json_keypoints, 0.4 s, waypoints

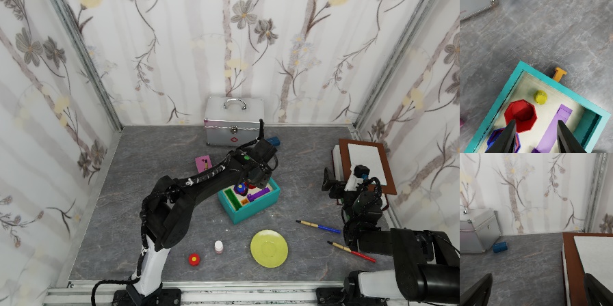R 359 -323 172, 100 -1 -5, -1 -100 -8, 97. L 370 -45 121, 42 -26 -87, -52 -86 1, 43. Camera -127 59 881, 63 -1 -78, -1 -100 0
{"right": {"points": [239.2, -322.5, 177.7, 359.8, -265.4, 176.9, 358.4, -381.6, 167.0]}, "left": {"points": [320.6, -13.7, 225.6, 354.2, -72.1, 121.4, 386.7, -18.2, 120.7]}}

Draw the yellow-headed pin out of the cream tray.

{"left": {"points": [336.2, -30.3, 197.3, 370.5, -87.1, 92.7, 402.8, -34.5, 92.9]}}
